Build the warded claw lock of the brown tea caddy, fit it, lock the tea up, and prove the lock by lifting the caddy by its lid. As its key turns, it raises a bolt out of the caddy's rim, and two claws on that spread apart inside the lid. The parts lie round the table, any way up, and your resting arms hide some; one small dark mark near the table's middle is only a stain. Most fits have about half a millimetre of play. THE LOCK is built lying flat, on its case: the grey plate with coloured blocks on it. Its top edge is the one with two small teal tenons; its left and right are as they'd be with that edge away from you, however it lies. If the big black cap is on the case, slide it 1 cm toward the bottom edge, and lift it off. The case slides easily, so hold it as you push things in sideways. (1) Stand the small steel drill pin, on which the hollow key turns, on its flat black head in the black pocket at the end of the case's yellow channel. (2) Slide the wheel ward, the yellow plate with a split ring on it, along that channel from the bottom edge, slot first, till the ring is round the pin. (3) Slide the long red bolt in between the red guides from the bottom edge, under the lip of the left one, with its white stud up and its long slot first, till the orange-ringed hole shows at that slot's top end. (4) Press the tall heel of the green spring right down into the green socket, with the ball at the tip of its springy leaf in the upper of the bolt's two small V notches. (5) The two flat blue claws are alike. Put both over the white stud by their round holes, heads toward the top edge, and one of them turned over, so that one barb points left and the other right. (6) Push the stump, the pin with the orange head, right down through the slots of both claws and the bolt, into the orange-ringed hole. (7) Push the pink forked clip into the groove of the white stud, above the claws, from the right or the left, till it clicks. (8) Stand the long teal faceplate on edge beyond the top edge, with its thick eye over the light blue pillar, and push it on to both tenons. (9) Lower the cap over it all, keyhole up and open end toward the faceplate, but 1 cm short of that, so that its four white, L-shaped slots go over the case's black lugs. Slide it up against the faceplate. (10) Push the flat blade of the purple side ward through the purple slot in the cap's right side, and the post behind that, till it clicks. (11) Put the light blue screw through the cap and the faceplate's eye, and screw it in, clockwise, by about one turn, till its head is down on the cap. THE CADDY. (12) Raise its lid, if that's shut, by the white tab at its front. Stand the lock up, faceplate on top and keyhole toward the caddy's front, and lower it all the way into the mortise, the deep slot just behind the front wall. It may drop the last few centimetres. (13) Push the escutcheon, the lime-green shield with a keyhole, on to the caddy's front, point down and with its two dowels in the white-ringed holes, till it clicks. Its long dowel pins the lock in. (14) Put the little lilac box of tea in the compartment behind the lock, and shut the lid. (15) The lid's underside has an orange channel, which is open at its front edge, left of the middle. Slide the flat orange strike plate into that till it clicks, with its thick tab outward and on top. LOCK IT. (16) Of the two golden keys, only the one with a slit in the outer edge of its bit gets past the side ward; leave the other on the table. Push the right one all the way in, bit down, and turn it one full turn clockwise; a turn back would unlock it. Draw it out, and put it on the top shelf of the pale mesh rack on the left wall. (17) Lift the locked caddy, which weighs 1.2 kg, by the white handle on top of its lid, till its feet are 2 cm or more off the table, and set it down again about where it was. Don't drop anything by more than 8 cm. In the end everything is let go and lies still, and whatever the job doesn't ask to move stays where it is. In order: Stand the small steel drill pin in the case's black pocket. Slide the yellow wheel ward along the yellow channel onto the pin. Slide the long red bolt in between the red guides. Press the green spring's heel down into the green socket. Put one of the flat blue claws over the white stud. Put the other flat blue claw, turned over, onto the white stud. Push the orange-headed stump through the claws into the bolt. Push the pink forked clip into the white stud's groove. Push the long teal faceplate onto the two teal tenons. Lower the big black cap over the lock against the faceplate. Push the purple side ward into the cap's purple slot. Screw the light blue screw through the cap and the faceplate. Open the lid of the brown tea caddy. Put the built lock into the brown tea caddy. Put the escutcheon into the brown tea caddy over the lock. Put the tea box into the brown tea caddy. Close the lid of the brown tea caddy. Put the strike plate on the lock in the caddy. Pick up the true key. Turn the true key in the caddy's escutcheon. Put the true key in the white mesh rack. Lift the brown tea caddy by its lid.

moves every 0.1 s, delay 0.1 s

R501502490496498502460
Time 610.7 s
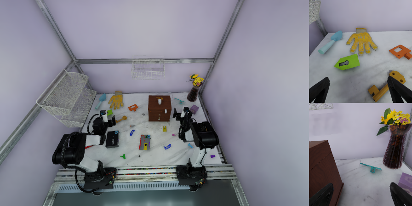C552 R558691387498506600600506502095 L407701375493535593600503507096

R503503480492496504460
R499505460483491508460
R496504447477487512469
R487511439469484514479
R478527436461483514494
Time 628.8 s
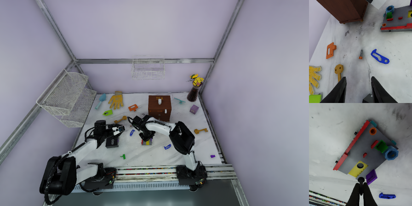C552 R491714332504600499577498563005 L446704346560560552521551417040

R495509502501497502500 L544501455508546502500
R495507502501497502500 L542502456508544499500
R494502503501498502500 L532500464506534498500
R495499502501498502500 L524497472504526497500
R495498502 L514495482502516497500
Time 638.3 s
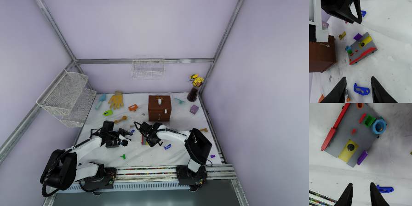C552 R504712325498599515580492559035 L461704330580556519475561425040

R525490546541526520500
R525486558542527521500
R526482567543528521500
R524478575542528521500
R522476578540526521500
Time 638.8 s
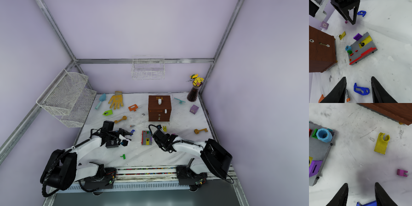C552 R520717335495585553594487531043 L461704330580556519475561425040

R513472569534520518500
R506473556528514514500
R497472538522508511500
R495475525516504508500
R496479516512503505500
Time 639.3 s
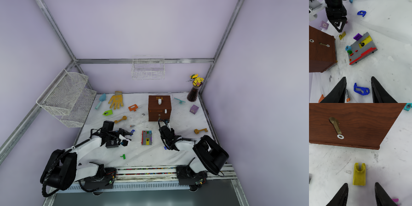C552 R526716353496567574600496509043 L461704330580556519475561425040

R499484512509503503500
R500487509507503503500
R501488508506503502500
R501490507505503502500
R501493505504502501500
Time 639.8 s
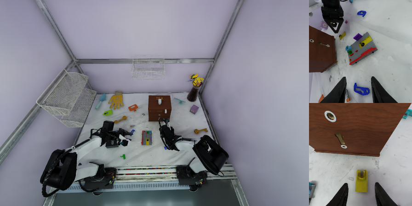C552 R525713355496561579600498507043 L461704330580556519475561425040

R501495503502501501500
R500497501
hold
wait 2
R499509503500501500500
R499517507
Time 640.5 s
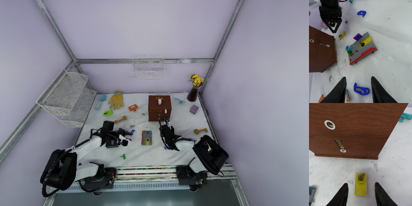C552 R525711356496560580600499506043 L461704330580556519475561425040

R499518507
R499519507
R498514507
R497515508
R498512505500500502500
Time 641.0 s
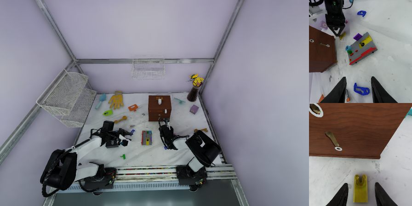C552 R526718359498560580600498504043 L461704330580556519475561425040

R497510505
R496509504
R497512504
R496512504
R496511504
